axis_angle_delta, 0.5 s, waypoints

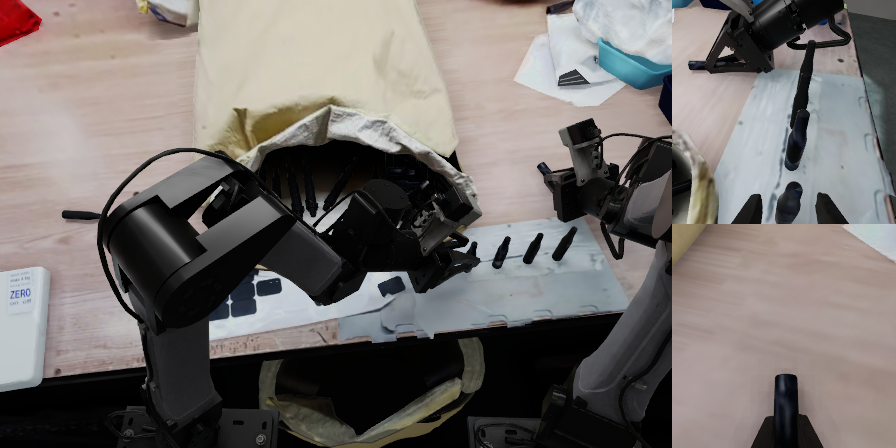R 426 -301 15, 77 33 -54, 40 -92 1, 14. L 257 -134 60, 23 -88 -40, -95 -29 9, 35. Camera -119 -2 717, 54 8 -84, 4 -100 -6

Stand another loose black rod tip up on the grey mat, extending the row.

right position: 0.0 0.1 0.0; rotation: 0.08 0.50 0.86 0.6; gripper: 0.3
left position: 0.0 0.0 -0.1; rotation: 0.69 0.72 -0.04 0.1; gripper: 3.6
